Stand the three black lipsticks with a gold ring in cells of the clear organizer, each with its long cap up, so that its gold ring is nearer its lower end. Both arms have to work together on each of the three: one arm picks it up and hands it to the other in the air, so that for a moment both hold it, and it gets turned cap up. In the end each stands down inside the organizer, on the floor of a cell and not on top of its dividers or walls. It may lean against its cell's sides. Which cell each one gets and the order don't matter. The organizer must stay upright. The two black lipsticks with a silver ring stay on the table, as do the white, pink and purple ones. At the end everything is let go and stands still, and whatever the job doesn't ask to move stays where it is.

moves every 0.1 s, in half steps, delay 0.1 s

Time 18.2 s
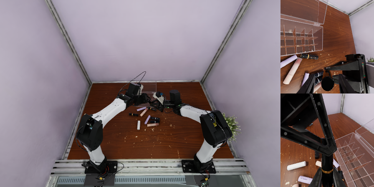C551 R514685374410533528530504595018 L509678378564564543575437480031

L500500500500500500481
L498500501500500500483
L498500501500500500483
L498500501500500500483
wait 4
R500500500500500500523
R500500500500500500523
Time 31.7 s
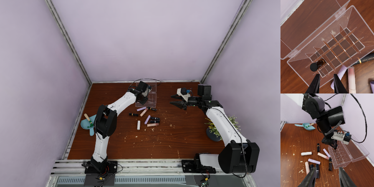C551 R543653359409528532528484595040 L500696394518585550571524434025

L532474462500552525500
L532478462500552525500
L532486464498554526500
L530500463497554528500
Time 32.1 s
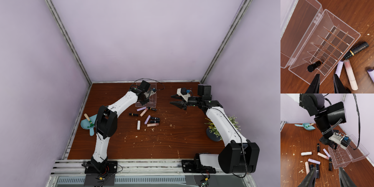C551 R543653359409528532528484595040 L504693391519586547549533420025

L527506461495554529500
L527506460495552529500
L529502461497552528500
L530502463497552528500
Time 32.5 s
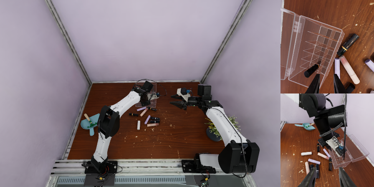C551 R543653359409528532528484595040 L507694387518589541523537410025

L528504463497552528500
L524508465495552529500
L520512466496552531500
L519514468496552531500
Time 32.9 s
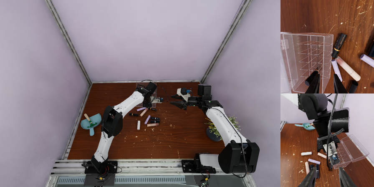C551 R543653359409528532528484595040 L512696384516592537495538408025

L518516471496550531500
L516524478497538524500
L513528483497524516500
L509530484497512509500
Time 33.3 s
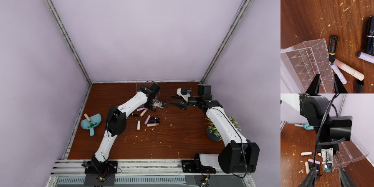C551 R543653359409528532528484595040 L515700382512594533471535411025

L509528489497506505500
L509522489
L509520489
L508520491
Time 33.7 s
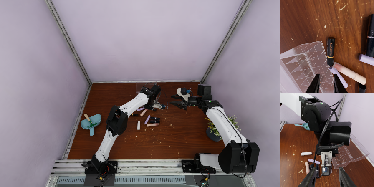C551 R543653359409528532528484595040 L516703382511594533468535412025

L508522491
L506526492
L506526492
L503520491
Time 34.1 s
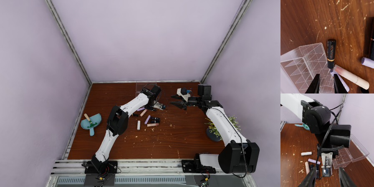C551 R543653359409528532528483595040 L517706383512594533467535412025

L503514491
L503510489
L503508489
L502508487
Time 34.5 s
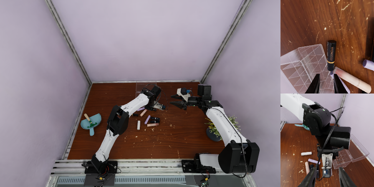C551 R543653359409528532528483595040 L517707383512594533467535412025

L500508487
L502508487
L502506487
L500508487
L500506487
L500508487
L502508487
L502508487
L500506487
L500506487
L502506487
L502506487
L500506487
L500506487
L500506487
L502506487
L501506485
L500506487
L500506487
L502506487
L502506487
L502506487
L500506487
L500506487
L500506487
L500506487
L500506487
L500506487
L498506488
L497506492
L497502497
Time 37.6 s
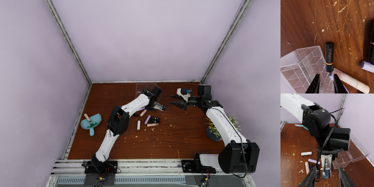C551 R543653359409528532528483595040 L518708382511594532466534412025

hold
hold
hold
hold
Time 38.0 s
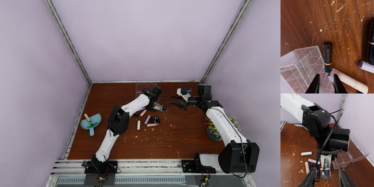C551 R543653359409528532528483595040 L517708382511594531466533412025

L501504502
L503510503
L506514504
L508518506
L509518508
L511518507
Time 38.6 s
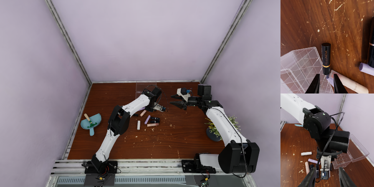C551 R543653359409528532528483595040 L517710382510595530466532412025

L511516507
L511516507
L511518509
L509518509
